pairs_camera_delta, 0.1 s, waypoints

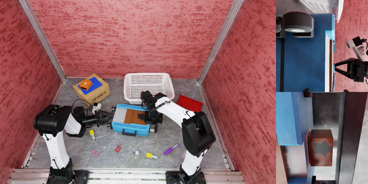R 84 191 871, -1 62 79, 99 12 -8, 0. L -176 152 910, 94 -16 31, 14 -63 -76, 33. Camera 882, 1 -64 -77

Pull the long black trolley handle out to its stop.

R: position x=+0 y=+11 z=+4 rotation rx=-1.2 ry=-0.1 rz=+0.7 | L: position x=-3 y=-7 z=+8 rotation rx=+0.8 ry=-1.8 rz=-1.5 grip=-1
